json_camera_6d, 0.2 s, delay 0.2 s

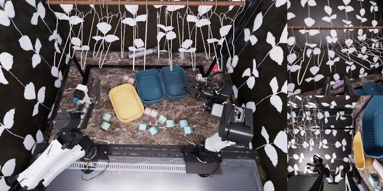R 224 -46 884, -93 -32 16, -2 51 86, 35. L -197 -59 677, 29 -95 14, 96 28 -7, 22. Camera 961, 0 -49 -87
{"right": {"position": [0.224, -0.046, 0.884], "rotation": [0.357, -0.800, 0.482, -0.021, 0.509, 0.861], "gripper": 0.035}, "left": {"position": [-0.197, -0.059, 0.677], "rotation": [-0.025, -0.151, -0.988, 0.958, 0.280, -0.067], "gripper": 0.022}}

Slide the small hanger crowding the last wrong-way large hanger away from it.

{"right": {"position": [0.224, -0.046, 0.884], "rotation": [0.356, -0.801, 0.482, -0.021, 0.509, 0.861], "gripper": 0.036}, "left": {"position": [-0.235, -0.095, 0.689], "rotation": [-0.064, -0.220, -0.974, 0.976, 0.188, -0.107], "gripper": 0.022}}
